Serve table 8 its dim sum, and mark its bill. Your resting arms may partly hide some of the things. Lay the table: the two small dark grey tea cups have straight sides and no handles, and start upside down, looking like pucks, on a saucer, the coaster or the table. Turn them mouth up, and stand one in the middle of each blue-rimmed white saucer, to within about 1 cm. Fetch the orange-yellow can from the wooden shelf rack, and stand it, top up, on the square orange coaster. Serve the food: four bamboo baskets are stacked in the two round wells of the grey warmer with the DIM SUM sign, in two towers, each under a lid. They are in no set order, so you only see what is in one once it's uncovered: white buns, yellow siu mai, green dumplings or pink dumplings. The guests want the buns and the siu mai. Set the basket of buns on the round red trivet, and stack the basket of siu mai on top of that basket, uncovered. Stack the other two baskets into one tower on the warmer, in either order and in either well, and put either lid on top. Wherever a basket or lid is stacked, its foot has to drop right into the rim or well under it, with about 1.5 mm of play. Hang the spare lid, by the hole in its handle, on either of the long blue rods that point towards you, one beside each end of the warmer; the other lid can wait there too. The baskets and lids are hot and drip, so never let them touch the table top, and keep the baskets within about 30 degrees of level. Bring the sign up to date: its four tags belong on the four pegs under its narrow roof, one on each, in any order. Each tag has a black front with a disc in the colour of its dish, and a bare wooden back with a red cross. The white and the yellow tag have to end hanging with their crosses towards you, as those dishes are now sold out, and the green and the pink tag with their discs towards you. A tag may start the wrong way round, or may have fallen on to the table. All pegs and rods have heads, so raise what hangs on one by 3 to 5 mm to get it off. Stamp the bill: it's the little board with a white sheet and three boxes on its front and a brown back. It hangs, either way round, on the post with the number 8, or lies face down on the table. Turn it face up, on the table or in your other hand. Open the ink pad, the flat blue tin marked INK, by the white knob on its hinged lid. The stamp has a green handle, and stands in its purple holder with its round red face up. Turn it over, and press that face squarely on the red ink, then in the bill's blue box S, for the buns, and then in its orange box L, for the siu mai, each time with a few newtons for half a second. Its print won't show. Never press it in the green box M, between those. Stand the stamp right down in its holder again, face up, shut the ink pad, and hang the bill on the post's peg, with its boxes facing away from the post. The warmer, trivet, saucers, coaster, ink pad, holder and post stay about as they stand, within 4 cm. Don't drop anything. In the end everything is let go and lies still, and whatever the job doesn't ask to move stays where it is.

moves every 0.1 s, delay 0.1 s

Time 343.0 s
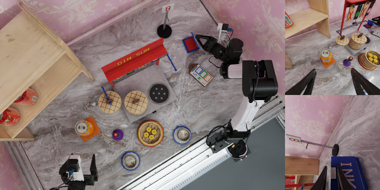C580 R565768365428522565540591514023 L447728233502551586600500497076

R511497488500500497500
R521494476499499494500
R521486480500499486495
R517479493502499478495
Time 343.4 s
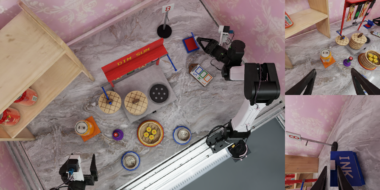C580 R569766360429526565544589513023 L447728233502551586600500497076

R509483500501498471491
R509492501498499465493
R508502496494500460493
R509507491492501455500
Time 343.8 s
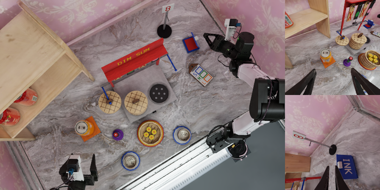C580 R572756362437541566567571520012 L447728233502551586600500497076

R507509488491502452500
R506509486492502450500
R500516483491503449495
R497522481491503448495
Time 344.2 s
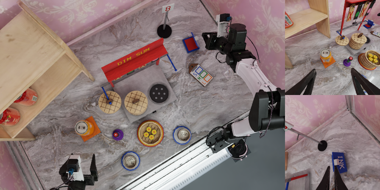C580 R568755360460567563591536519007 L447728233502551586600500497076

R492522480493505448494
R489519481495506448500
R488519483496507448500
R489516484498507448500
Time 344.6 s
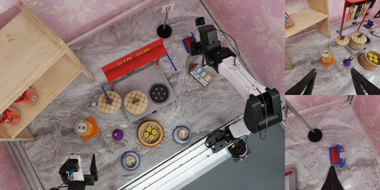C580 R555758354492581559597493523000 L447728233502551586600500497076

R502518494500508457500
R513520503501508467500
R522518508501509478500
R523513511502508486500
